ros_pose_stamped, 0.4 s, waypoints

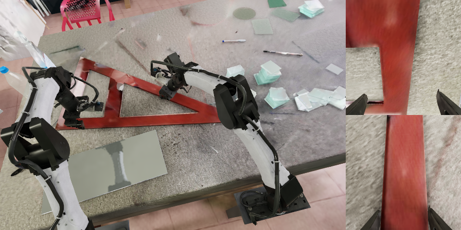R 561 -32 15, 37 45 -81, 76 -65 -2, 60. L 475 335 67, -2 1 -100, -99 16 2, 91. Camera -9 -13 700, 53 -4 -85, -21 -97 -9
right_pose: {position: {x: 0.5611, y: -0.0318, z: 0.0152}, orientation: {x: -0.865, y: -0.396, z: -0.276, w: 0.136}}
right_gripper: {position: 0.0604}
left_pose: {position: {x: 0.4752, y: 0.3346, z: 0.0673}, orientation: {x: 0.648, y: -0.762, z: -0.009, w: 0.006}}
left_gripper: {position: 0.0907}

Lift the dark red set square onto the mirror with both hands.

right_pose: {position: {x: 0.5605, y: -0.0326, z: 0.0153}, orientation: {x: -0.863, y: -0.401, z: -0.275, w: 0.134}}
right_gripper: {position: 0.0198}
left_pose: {position: {x: 0.4865, y: 0.3302, z: 0.0333}, orientation: {x: 0.638, y: -0.770, z: -0.010, w: 0.007}}
left_gripper: {position: 0.0918}
